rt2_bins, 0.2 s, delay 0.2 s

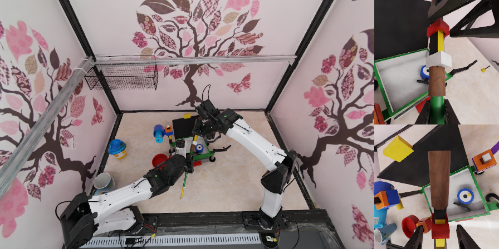R 348 -2 260, 42 33 -85, -13 -90 -42, 46. L 253 38 201, 77 -49 -41, -38 -87 31, 15. Camera -125 60 888, 64 -1 -77, -3 -100 -1

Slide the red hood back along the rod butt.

0 128 128 128 128 128 128 128 128 128 128 128 128 128 255
